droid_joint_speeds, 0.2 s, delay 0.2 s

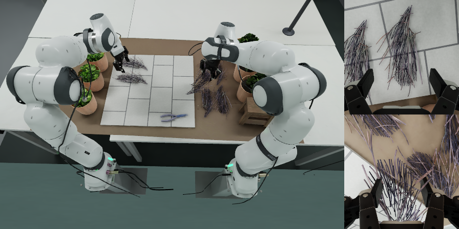R joints 11 7 7 -118 11 119 54, 502 -204 96, -15 14 -98, -67 -75 0, 57. L joints -30 3 16 -120 -15 123 100, 543 297 121, -3 -19 -98, -98 18 0, 87. Camera -239 -29 1036, 45 2 -89, 5 -100 0

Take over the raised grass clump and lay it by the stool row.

[-0.06, -0.10, -0.03, -0.13, -0.08, -0.04, -0.46, 0.81, 0.07, 0.13, 0.02, -0.03, -0.07, 0.11, 0.27, 0.00]
